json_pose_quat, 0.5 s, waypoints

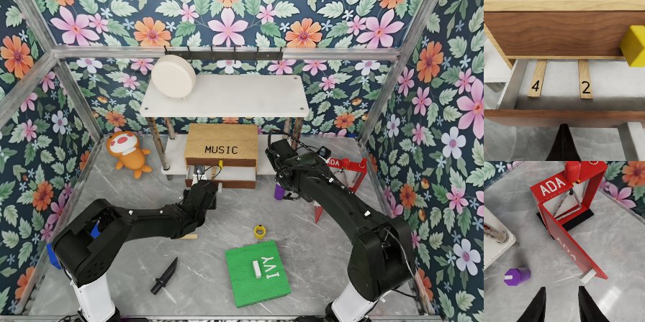R 360 -255 191, 45 -47 -76, -72 -69 0, 33. L 415 80 94, 87 -1 -49, -2 -100 -1, 0. Camera -130 -44 883, 64 -1 -76, 0 -100 1
{"right": {"position": [0.360, -0.255, 0.191], "rotation": [0.135, 0.863, -0.370, 0.317], "gripper": 0.033}, "left": {"position": [0.415, 0.080, 0.094], "rotation": [0.001, -0.864, 0.012, -0.504], "gripper": 0.000}}

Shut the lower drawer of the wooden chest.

{"right": {"position": [0.359, -0.256, 0.191], "gripper": 0.034}, "left": {"position": [0.475, 0.074, 0.102], "rotation": [-0.009, -0.856, 0.008, -0.517]}}
